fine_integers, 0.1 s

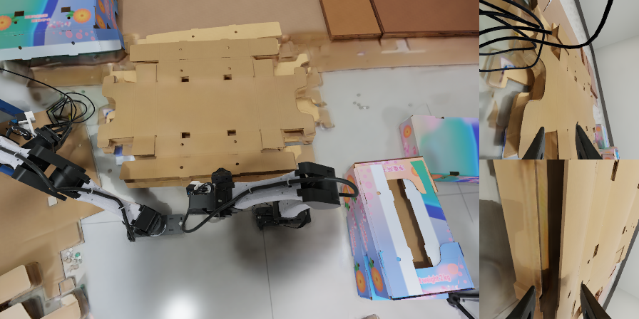R 136 -18 123, 74 2 -68, 68 2 74, 43. L 324 485 196, 79 -55 -28, -1 -47 88, 28. Camera -151 -29 1017, 36 -6 -93, -8 -100 3
13556,-1755,12319,17071,17596,7663,4257,32439,48517,19637,18918,5435,9237,2816

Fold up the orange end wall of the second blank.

13698,-2547,12417,16765,17069,8135,4169,32439,48509,19631,18918,5435,9236,2928
